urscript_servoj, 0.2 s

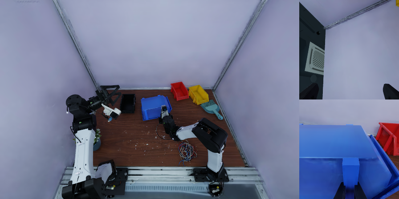R joints 46 112 47 46 36 6, 401 -34 102, 96 13 -26, 16 -98 8, 14. L joints 16 60 62 14 70 97, 285 221 457, 57 -82 10, 38 15 -91, 89. Camera -124 56 881, 64 2 -77, 1 -100 -1
servoj([0.8044, 1.9509, 0.8186, 0.8112, 0.6306, 0.1059]) # right
rq_move(215) # right
servoj([0.2760, 1.0481, 1.0900, 0.2516, 1.2247, 1.6941]) # left
rq_move(6) # left

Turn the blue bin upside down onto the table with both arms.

servoj([0.8272, 2.0879, 0.9041, 0.9503, 0.7833, 0.1412]) # right
rq_move(255) # right
servoj([0.3889, 0.9739, 1.0278, 0.0939, 1.2172, 1.6361]) # left
